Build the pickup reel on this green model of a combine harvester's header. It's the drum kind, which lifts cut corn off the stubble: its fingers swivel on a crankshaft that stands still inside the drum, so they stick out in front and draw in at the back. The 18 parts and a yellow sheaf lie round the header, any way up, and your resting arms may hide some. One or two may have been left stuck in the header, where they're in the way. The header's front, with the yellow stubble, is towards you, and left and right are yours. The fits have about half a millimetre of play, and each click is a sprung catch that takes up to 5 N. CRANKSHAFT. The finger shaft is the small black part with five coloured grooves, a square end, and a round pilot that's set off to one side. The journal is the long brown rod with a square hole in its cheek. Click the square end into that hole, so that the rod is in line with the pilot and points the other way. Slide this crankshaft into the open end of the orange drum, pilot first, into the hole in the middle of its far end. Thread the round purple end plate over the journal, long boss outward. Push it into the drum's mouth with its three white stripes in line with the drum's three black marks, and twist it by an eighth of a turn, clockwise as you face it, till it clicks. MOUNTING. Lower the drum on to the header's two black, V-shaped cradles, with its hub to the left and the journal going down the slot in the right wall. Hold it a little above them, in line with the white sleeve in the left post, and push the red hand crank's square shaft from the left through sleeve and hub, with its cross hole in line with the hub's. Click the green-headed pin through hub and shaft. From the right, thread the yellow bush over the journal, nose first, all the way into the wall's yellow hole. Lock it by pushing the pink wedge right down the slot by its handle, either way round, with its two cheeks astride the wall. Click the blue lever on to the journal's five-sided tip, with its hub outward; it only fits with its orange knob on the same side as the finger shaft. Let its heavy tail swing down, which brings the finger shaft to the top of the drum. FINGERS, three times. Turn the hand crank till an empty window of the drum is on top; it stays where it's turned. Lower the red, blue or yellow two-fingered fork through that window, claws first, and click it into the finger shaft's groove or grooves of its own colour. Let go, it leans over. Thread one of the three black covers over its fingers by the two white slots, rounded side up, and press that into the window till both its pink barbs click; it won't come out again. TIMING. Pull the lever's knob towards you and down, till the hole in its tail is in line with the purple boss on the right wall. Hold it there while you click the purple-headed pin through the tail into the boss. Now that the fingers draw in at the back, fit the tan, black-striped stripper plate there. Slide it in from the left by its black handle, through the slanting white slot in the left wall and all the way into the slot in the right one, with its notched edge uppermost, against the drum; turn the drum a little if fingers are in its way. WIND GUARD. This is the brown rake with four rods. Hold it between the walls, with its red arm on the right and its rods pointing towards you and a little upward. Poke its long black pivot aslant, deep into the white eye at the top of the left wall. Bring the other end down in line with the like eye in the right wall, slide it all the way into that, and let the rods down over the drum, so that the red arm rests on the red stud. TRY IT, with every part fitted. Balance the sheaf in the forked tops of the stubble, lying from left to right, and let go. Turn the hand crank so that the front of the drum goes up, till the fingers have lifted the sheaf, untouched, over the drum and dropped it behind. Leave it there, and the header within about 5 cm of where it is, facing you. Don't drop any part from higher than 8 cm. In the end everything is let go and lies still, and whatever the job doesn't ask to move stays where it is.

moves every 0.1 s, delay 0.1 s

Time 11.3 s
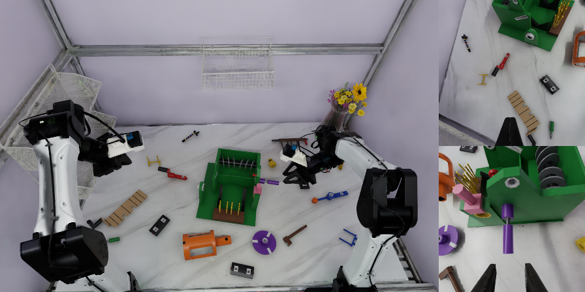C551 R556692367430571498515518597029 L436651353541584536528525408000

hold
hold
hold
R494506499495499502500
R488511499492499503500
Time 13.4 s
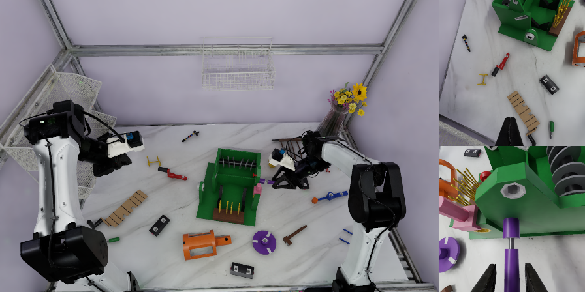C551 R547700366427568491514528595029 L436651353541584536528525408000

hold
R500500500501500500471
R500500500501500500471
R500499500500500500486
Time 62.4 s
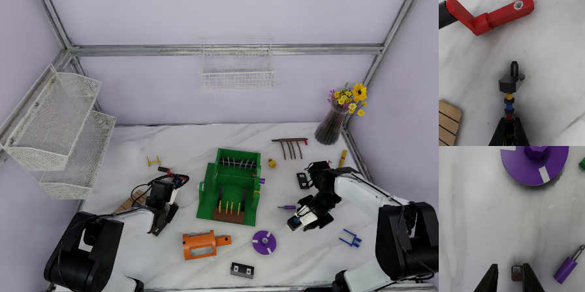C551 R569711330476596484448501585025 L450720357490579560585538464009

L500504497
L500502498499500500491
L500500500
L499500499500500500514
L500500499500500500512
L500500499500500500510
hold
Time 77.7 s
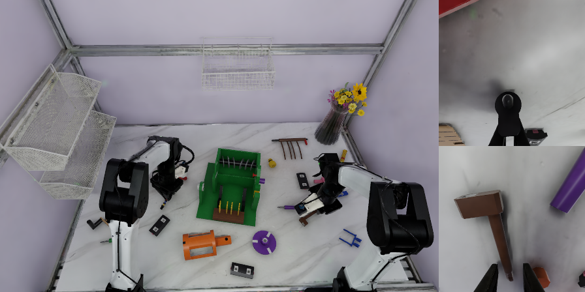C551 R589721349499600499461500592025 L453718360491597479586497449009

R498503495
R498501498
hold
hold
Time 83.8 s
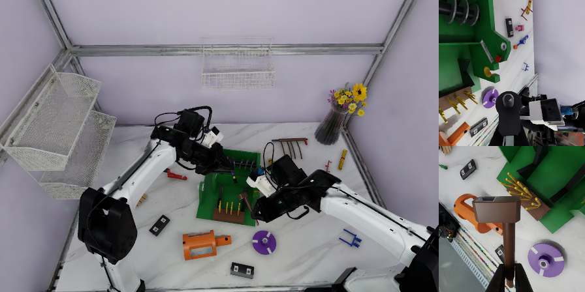C551 R525685329445584501572547551009 L510664358579562501561422487009

R491482511505501506491
R491482510505501506491
R492482510505501506491
R492482510505501505491
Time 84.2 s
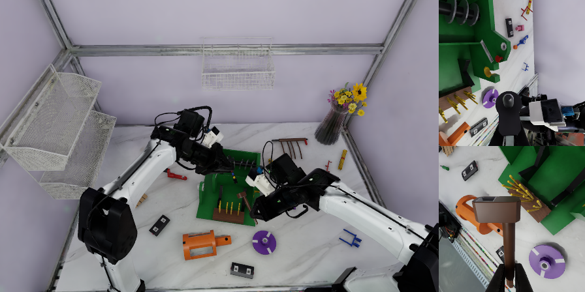C551 R524684330444583501572547552009 L510664358579562501561422487009

R492484509505501505491
R494488507504500504491
R497495504502500502491
R499497501
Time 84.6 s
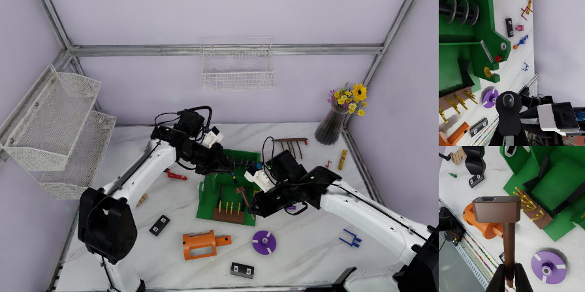C551 R522681332441581504570548553009 L511664358579562501561422487009

R500498501
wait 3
R500497501500502500491
R499496503499503500491
R498494504498505500491
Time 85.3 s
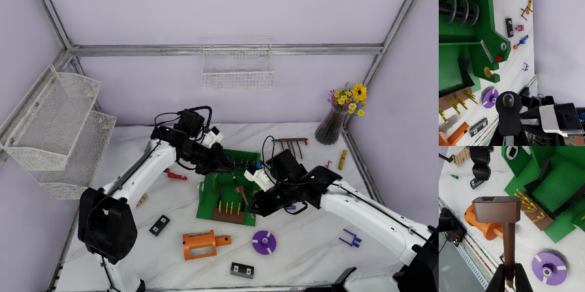C551 R522680332441580505570548553009 L510664358579562501561422487009

R498495504497505500491
R500500502497504499491
R502505500497503498491
R501505500498502498491
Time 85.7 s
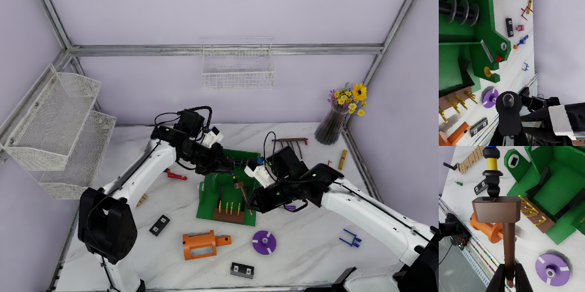C551 R521677333439579507571550550009 L510664358578562501562422487009

R501505500498501498491
R501505500
R502505500
R502504500
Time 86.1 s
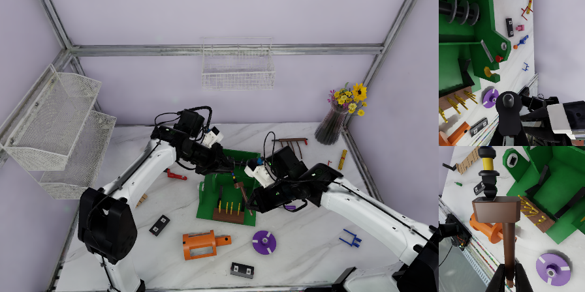C551 R521678333440580506571550549009 L510664358578562501562422487009

R502503500
R501502499
R501502499
hold
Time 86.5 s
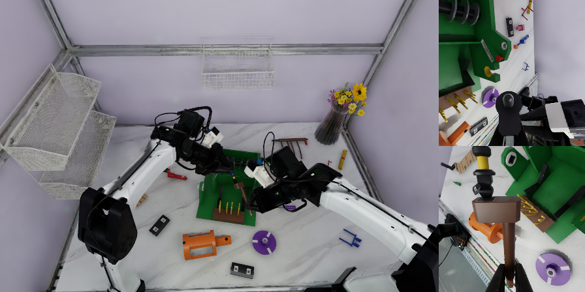C551 R521678333440580506572550548009 L510664358578562501562422487009

hold
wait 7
R499499503
R499498505
R498497505
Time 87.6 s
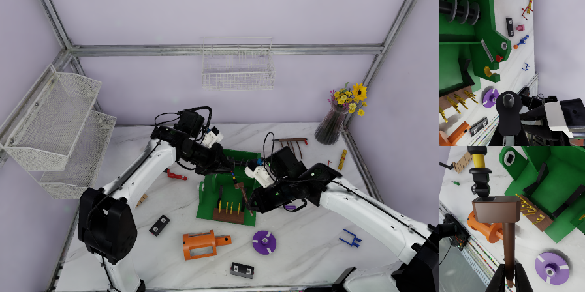C551 R521679334441580506572550548009 L510664358578562501562422487009

R499497503
R500497502
R499497502
R499497502
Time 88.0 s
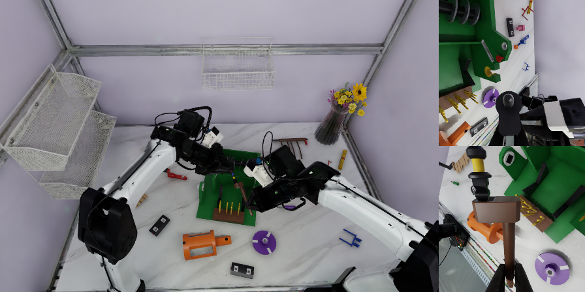C551 R521678334441581505573549548009 L510665358578562501562422487009

R500497502
R500498502
hold
hold
R498499503
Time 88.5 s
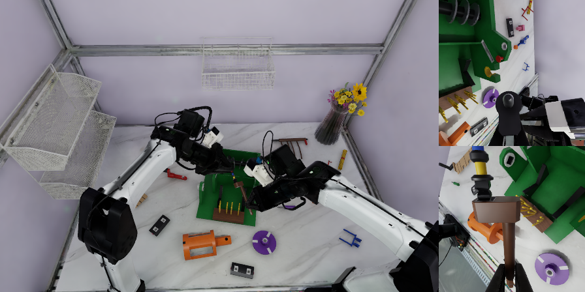C551 R521678334441581506572549548009 L510664358578562501562422487009

R497499504501501501491
R496498506
R496497508
R496496509
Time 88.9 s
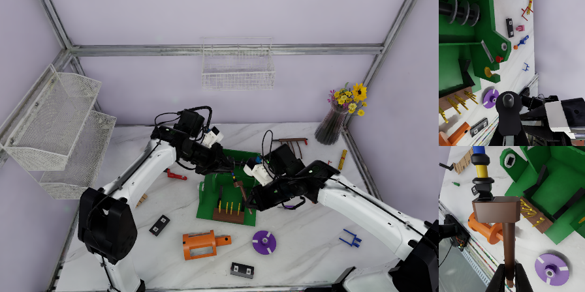C551 R520678335441581505572550548009 L510664358578562501562423486009

R496496509
R496494509503501501491 L502499495498501499491
R495493510504501502491 L504498492498502499491
R495492511505501502491 L506498490497503498491
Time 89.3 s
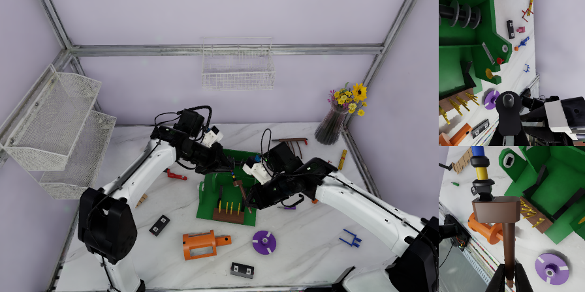C551 R520678335442581504573550547009 L510665358578563502562423486009

R494491512506501503491 L508498488497504498491
R494492514509500503491 L508498488497504498491
R495493515512498504491 L508498489497504498491
R494494514512501505491 L508498489497504498491
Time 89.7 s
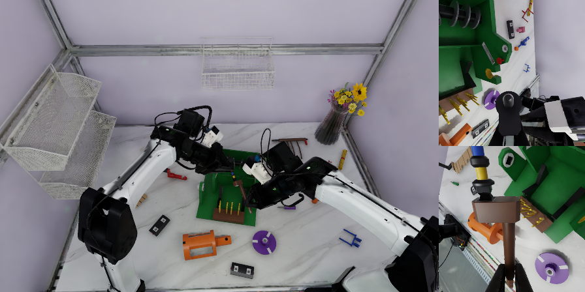C551 R520678335442582504573549547009 L510665359578563502562423486009

R492494513511504506491 L507498488497504498491
R492492512508506506491 L507498488496504498491
R491491511505507505491 L507498488496503498491
R492490510502506504491 L507498489496503498491
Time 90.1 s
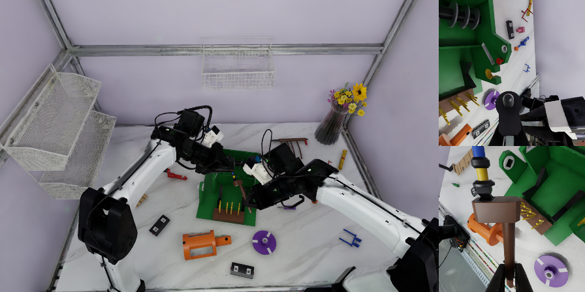C551 R520678335441581506573550547009 L511664358578563502562423485009

R493489510501505503491 L506498489496503498491
R494489511501502501491 L506498490496503498491
R494489511501499500491 L505498491496502498491
R494491514504496501491 L504497493497502498491
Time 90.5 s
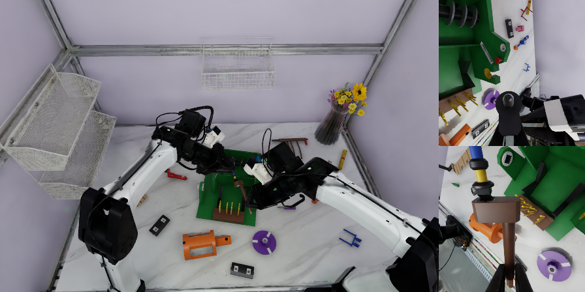C551 R521677334443582502575551543009 L511664358578563502562423484009

R494493515507494502491 L504497493497502498491
R494494516511495503491 L504497493497502498491
R493495517514496504491 L504498493497502498491
R492496517515498505491 L504497493497502498491
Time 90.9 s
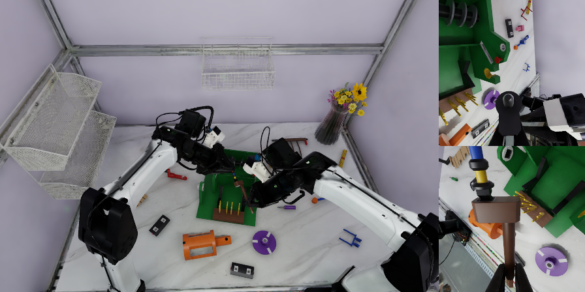C551 R521677334444583499573550546009 L511665358578563501562423484009

R490497517517501507491 L504497494497502498491
R490495516513503506491 L504497494497502498491
R489492515508505505491 L504497494497502498491
R490491516507505504491 L503497495497501497491
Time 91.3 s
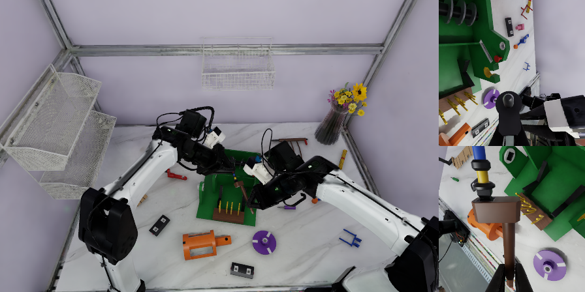C551 R521678334442582502572550549009 L511665357578563501562423484009

R490492516507505504491 L503497496497501498491
R490492516507504504491 L503497495498501498491
R490492517508504504491 L503497496498501497491
R491492517508503504491 L503497496498501497491
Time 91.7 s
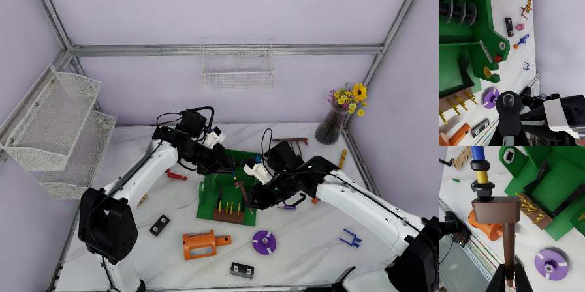C551 R521678334442582501572550547009 L511665357578563501562423484009

R491492517508503504491 L503497495497501498491
R490492516508503504491 L502498495497501498491
R490492516508503504491 L502498495497501498491
R491492516508503504491 L503497496498501498491
R491492517508503504491 L503497496498501498491
R490490518510503504491 L502499495497501498491
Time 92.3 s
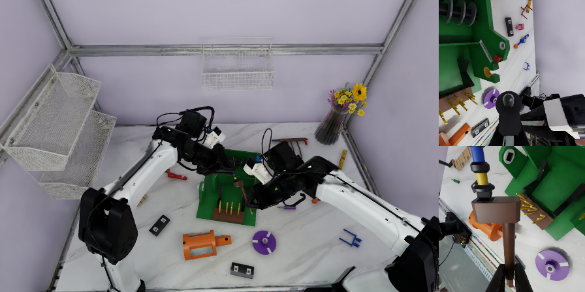C551 R521677334442581502573551547009 L512665357578563501562423484009

R490487520512503505491 L501501494496501499491
R489485522513504506491 L501503494496501500491
R488483524515504507491 L500505493495501500491
R488480525516505508491 L500507492494501501491
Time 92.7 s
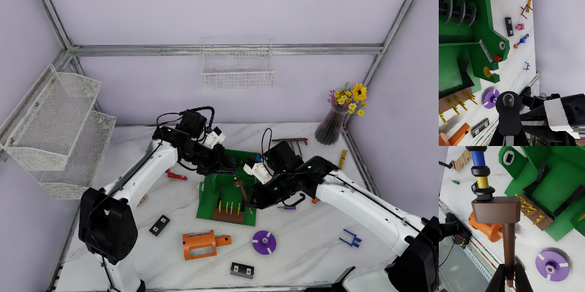C551 R521677335442582502573550546009 L512665357578563501562423484009

R487478527518505508491 L499509491494501502491
R486476529519505510491 L499510490493501502491
R485473530520504511491 L498512489492501503491
R485473530520504511491 L498512490492501503491
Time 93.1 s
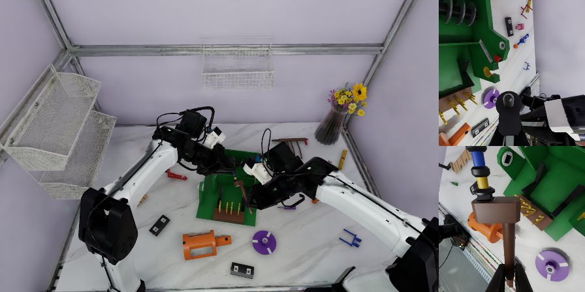C551 R521678335443582504574549546009 L512665357578563501562423484009

R484471532521504511491 L498514489492501503491
R483469534523505512491 L497516488491501504491
R483469534523504512491 L497516488491501504491
R483466536524505513491 L496518487490500505491
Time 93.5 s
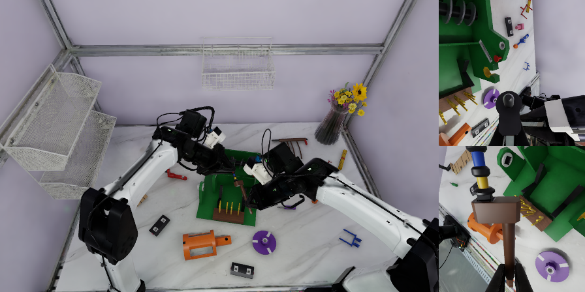C551 R521678335443582506574549546009 L512665357578563501562423484009

R482463537525505513491 L496520486489500505491
R482463537525505514491 L496520486489500505491
R482463537525505514491 L496520486489501505491
R482463537524504514491 L496520486489501506491
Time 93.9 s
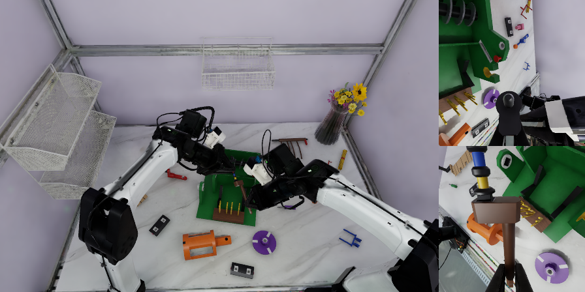C551 R520678335443582507575548546009 L512664357578563501562423484009

R482463537524504513491 L496520486489500506491
R482463537523504513491 L496520486489500505491
R482463537523504513491 L496520486489500505491
R482463537523504513491 L496520486489501506491
R482462537523504513491 L496520486489501506491
R482463537523504513491 L496520486489500505491
R483462537524504513491 L494521486489500506491
R483461538524505513491 L493523487489500507491
R484461539525505513491 L492524487489500508491
R484460540525505513491 L491525487489499508491
R484460541526505513491 L490527487489499509491
R485459542526506513491 L489528488488499510491
R486460543529504513491 L489528488488499510491
R486460543531503513491 L489528488489499509491
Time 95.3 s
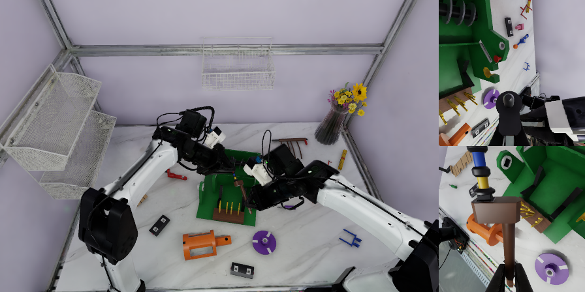C551 R520678335443582508575548546009 L512664357578563501562423484009

R485460542530506514491 L489528487488499509491
R484459540528509516491 L489529487488499510491
R484457538524511516491 L489529487488499510491
R483456537520511515491 L490529487488499510491
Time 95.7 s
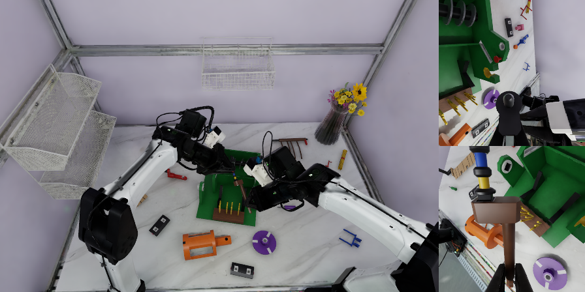C551 R520678336442580511574547548009 L511664357578563501562423484009

R484456537517508513491 L490529487488499510491
R485456538516506511491 L489529487488499509491
R487456539518502509491 L489528487488499509491
R488458540519500508491 L490528487488499509491
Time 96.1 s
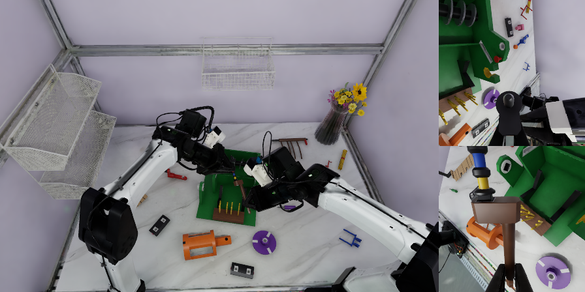C551 R520678335443581510576548545009 L511664358578563501562423484009

R489460541523499509491 L490529486488499510491
R489461542527499510491 L490529486488499510491
R488461541529501512491 L490529486488499510491
R487461540530504514491 L490529486488499510491
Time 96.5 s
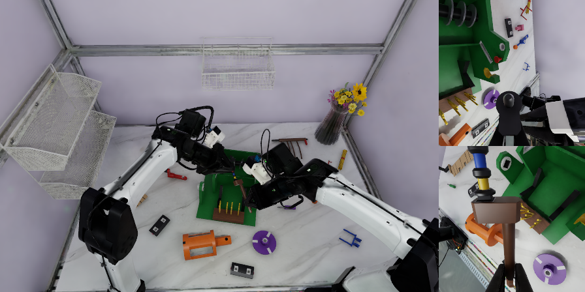C551 R520678336444582508575546548009 L511664358578562501562423484009

R486460539526506515491 L490529486488499510491
R485459538523508515491 L490529486488499510491
R485458538521507513491 L490529486488499510491
R485458538522507513491 L490529486488499510491
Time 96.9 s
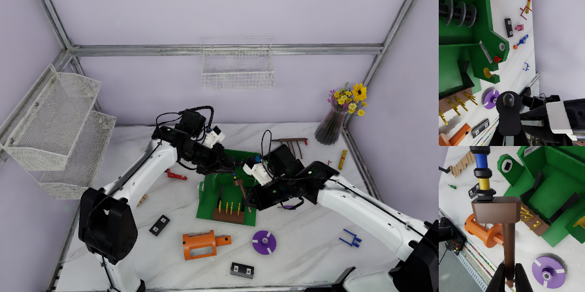C551 R520678336443581510574547549009 L511664358578562501562423484009

R485458538522507513491 L490529486488499510491
R485458538522507513491 L490529486488499510491
R486458538522507513491 L490529486488499510491
R486458538522506513491 L490529486488499510491
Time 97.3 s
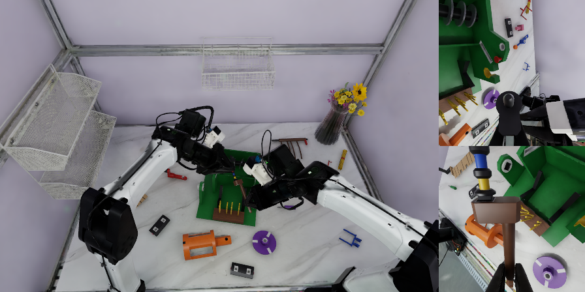C551 R520678336442581510574547548009 L511664358578562501562423484009

R486458538522506513491 L490529486488499510491
R486459538522506513491 L490529486488499510491
R485457540523506513491 L491529484488500510491
R485455542524507514491 L491529482487500509491
R484453544524507514491 L492529480486501509491
R483452546525507514491 L493529478485501509491
R483450548526507515491 L493529477485502509491
R482448550526507515491 L494529475484502509491
R482448550526507515491 L494529475484502509491
R482448550526507515491 L494529475484502509491
R482448550526507515491 L494529475484502509491
R482448550526507515491 L494529475484502509491
R482448550526507515491 L494529475484502509491
R482448550527507515491 L494529475484502509491
R482448550527507516491 L494529475484502509491
R482448550527507516491 L494529475484502509491
R482448550527507516491 L494529475484502509491
R482448550527507515491 L494529475484502509491
R482448550527507515491 L494529475484502509491
R482448550527507516491 L494529475484502509491
R482448550527507516491 L494529475484502509491
R500500500500500500491 L500500500500500500491
hold
R500499502
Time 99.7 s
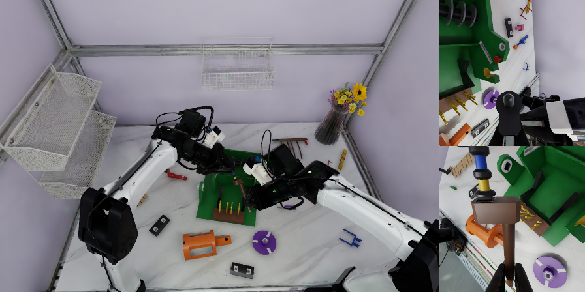C551 R520678336442581509574547548009 L511664357578563501562423484009

R499498504
R499498505
R500498505
R499498505
R499498505 L500501500500500500509
R499498505
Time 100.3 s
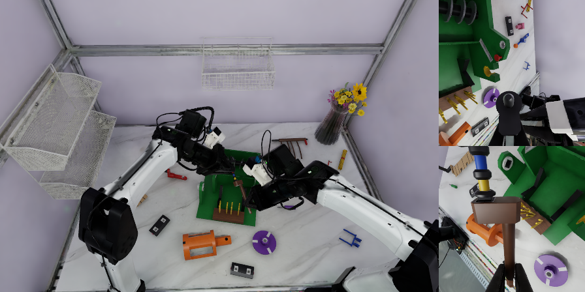C551 R520678335442581508574548548009 L511665357578563500562423484009

R499498505
R499498505
R499498505
R499498505
R499498505
R499498505
R499498504
R499498504
R499498504
R499498504
R499498504
R497495507504501502491 L499502497498500501500
R495493510505501503491 L499503495
R493490514507501504491 L499503494497501501500
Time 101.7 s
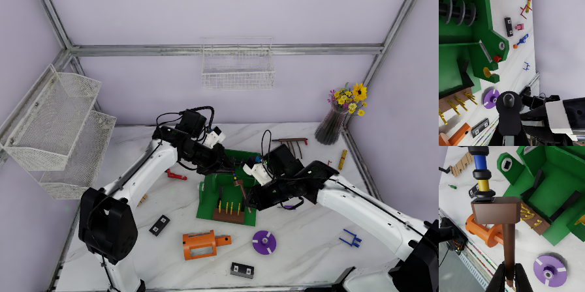C551 R520678336443582509574547548009 L511664357578562501562423484010

R491487517508501505491 L499503492496501501500
R490484520510501506491 L499504489495501502500
R488482523512501507491 L500505487494502502500
R486479526513501508491 L499505486493502502500
R484476530515502509491 L499506484492502502500
R482473533517502510491 L499507482491502503500
R481470536518502511491 L500507480490503503500
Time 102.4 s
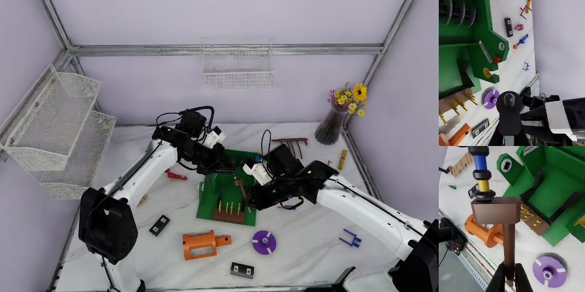C551 R520678337443581510574546548009 L511664357578562501562423484010

R482471533517502511491 L499507478491501502500
R482470532517502511491 L499506475491500501500
R482470532517502511491 L499507476488499503500
R482469531517502511491 L499506476485499505500
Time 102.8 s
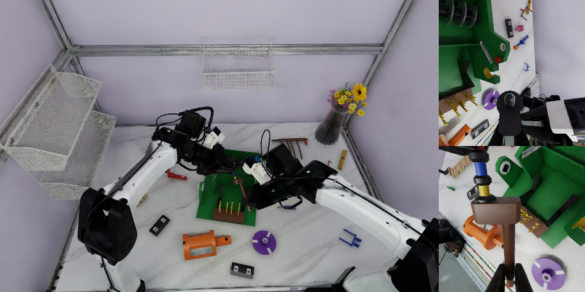C551 R520678337443582510575546548009 L511665358578562502562423485010

R482469532517502511491 L500505477485503503500
R483469531516502511491 L500506479486506502500
R484471530516502511491 L502507478488509500500
R484471530515502510491 L503508478490510499500
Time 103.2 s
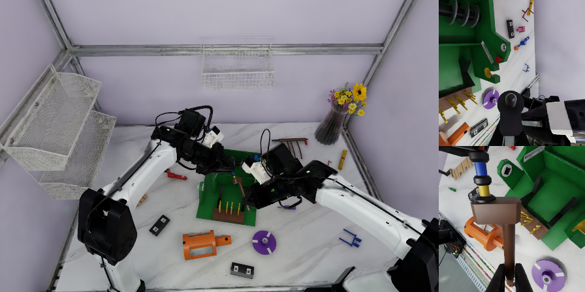C551 R520678338443581512574545549009 L511664358577563501563423486010

R483471529515502511491 L502508476491508501500
R483471529515502511491 L502507475491506503500
R483470528515502511491 L501506475490504504500
R483470528515502511491 L501506474490502505500
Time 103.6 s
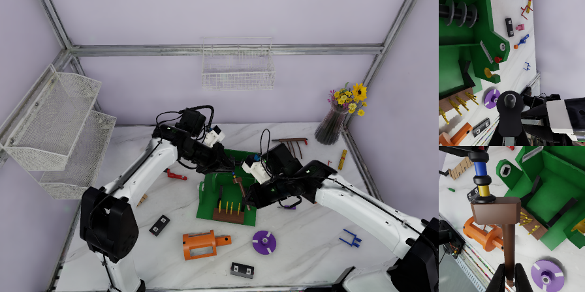C551 R520678338443581512575545549009 L511664358578563500562423484010

R484471528515502511491 L501507474490501503500
R484471528515502511491 L501507475490501501500
R484471528515502511491 L501508475490502500500
R483470528515502511491 L501508476489503499500
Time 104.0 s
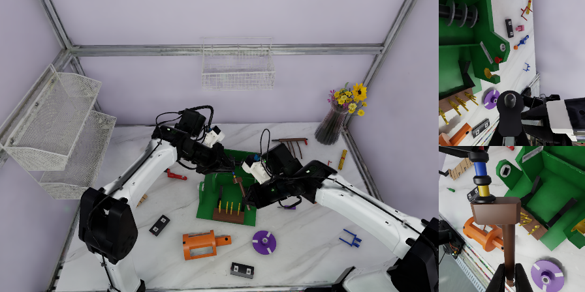C551 R520678338443581512575545549009 L511664358578562502562423484010

R484471528515502511491 L501508476488504501500
R483470528515502511491 L501507476487504502500
R483470528515501511491 L501506475487504503500
R483469528515501511491 L501506475487505504500
